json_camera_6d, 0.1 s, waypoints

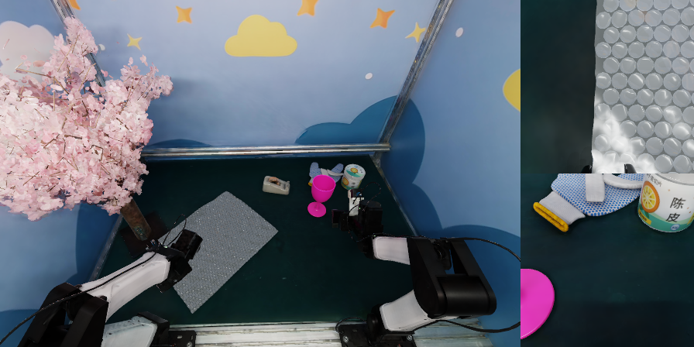R 325 144 892, -1 -23 97, 100 -3 0, 97. L -300 335 784, -40 45 80, 69 -43 58, 18. Camera 812, -1 -70 -72
{"right": {"position": [0.325, 0.144, 0.892], "rotation": [-0.030, -0.972, -0.234, 0.999, -0.031, 0.003], "gripper": 0.097}, "left": {"position": [-0.300, 0.335, 0.784], "rotation": [-0.603, -0.786, 0.136, 0.690, -0.427, 0.585], "gripper": 0.018}}

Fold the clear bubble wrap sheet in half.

{"right": {"position": [0.325, 0.144, 0.892], "rotation": [-0.030, -0.972, -0.234, 1.000, -0.031, 0.003], "gripper": 0.097}, "left": {"position": [-0.301, 0.343, 0.785], "rotation": [-0.603, -0.785, 0.139, 0.687, -0.424, 0.590], "gripper": 0.009}}
